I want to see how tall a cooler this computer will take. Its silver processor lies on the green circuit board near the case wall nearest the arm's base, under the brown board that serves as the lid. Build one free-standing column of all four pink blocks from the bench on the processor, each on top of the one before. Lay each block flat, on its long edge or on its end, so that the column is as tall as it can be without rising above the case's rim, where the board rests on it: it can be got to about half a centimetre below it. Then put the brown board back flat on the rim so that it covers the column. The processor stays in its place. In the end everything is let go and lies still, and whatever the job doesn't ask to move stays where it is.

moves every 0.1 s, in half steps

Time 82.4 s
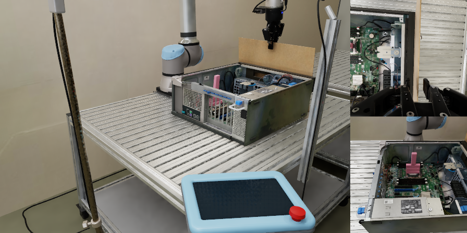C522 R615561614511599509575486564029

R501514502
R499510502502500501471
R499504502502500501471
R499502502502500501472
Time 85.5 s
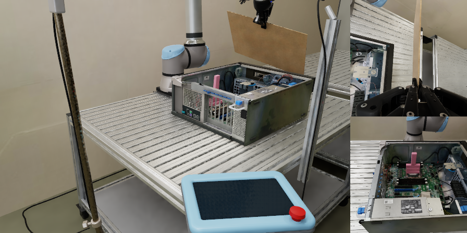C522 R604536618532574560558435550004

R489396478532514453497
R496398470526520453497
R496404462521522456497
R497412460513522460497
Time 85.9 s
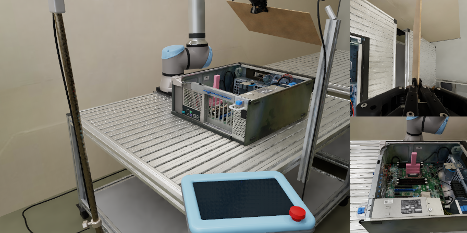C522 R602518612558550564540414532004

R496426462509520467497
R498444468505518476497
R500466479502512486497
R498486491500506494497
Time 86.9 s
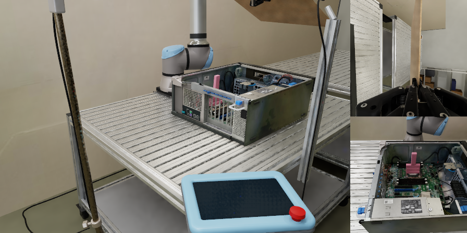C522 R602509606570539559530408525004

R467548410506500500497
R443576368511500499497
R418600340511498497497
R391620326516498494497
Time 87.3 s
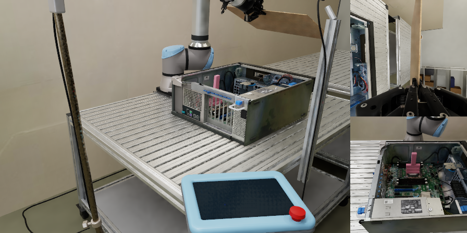C522 R590523582570535562529406519004

R365636323517498490497
R341648333519500485497
R327652354518500480497
R319652381518500474497
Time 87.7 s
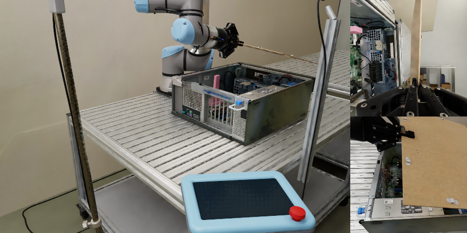C522 R561550552573520565519402508004

R324646409516502471497
R337634436514502473497
R361614461511504474497
R394588479508504479497
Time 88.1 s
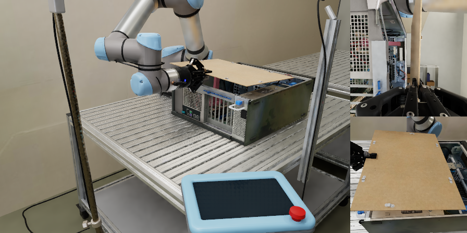C522 R533573541576502565502400500004

R434554490506502485497
R472524496504500495497
R494506500
hold
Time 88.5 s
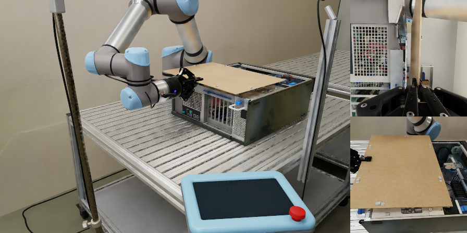C522 R527578540576497564498400498004

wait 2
R503508503
R505516505
R505516504
R507516504
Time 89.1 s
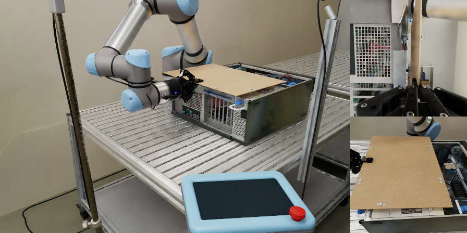C522 R528580540577497564498400498004

R507516504501500498497
R507518506
R503512503
R504510501
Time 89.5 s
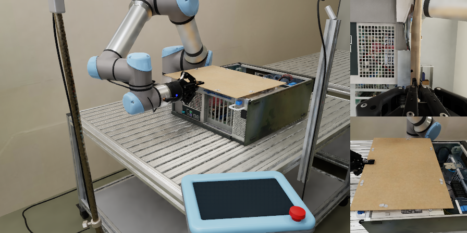C522 R528583541577497564497400498004

R502510501
R502512501
R500510500
R500506500
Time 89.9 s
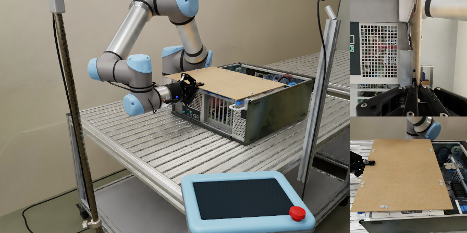C522 R529584541577497564497400498004

hold
R500502500502500499540
R500504500502500499540
R500502500502500501540
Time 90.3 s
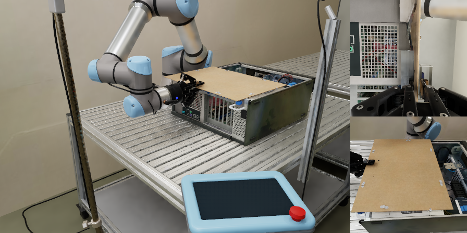C522 R529584541576495564497400497022

R500502500500500500540
R500500500500500500540
R500498500500500500540
R495490495500500500534
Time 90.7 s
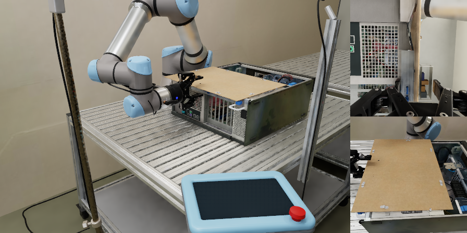C522 R529584541577496564497400497072

R490480491500500500522
R485472487498500499510
R488480490
R493488494
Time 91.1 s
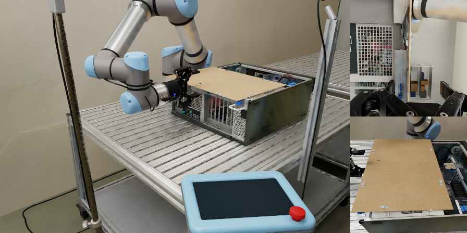C522 R527581539577496564497400498087

R498496499
hold
hold
R482500484
R444502449
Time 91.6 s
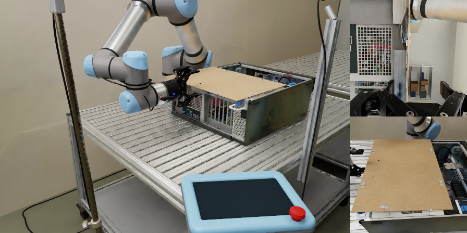C522 R525580537576496564497400498087

R409508423
R415510433
R455508467
R488504490
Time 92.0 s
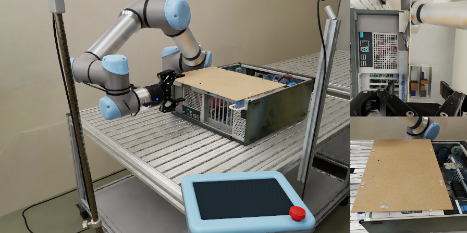C522 R512581528577496564497400498087

hold
hold
hold
hold
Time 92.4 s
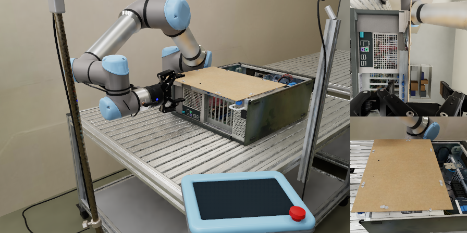C522 R512581527577496564497400498087

hold
hold
hold
hold
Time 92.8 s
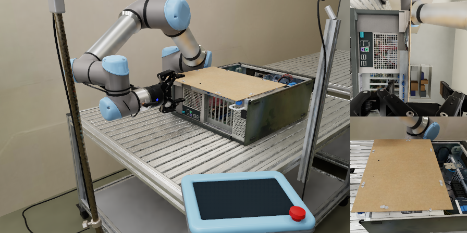C522 R512582527577496564497400498087

hold
hold
hold
hold
